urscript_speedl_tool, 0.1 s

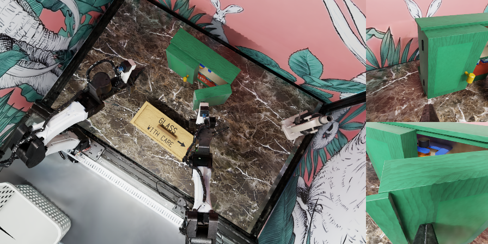R 76 1035 196, 3 27 96, 100 -1 -3, 0. L -166 1001 332, 77 26 59, 61 -2 -79, 0. Camera 1229, 0 99 12, 100 0 0

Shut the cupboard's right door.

speedl(in_tool([0.018, -0.047, 0.077, -0.19, 0.00, 0.05]), a=5) # right
rq_move(255) # right
speedl(in_tool([-0.005, -0.002, -0.001, 0.02, -0.01, -0.04]), a=5) # left
rq_move(255) # left
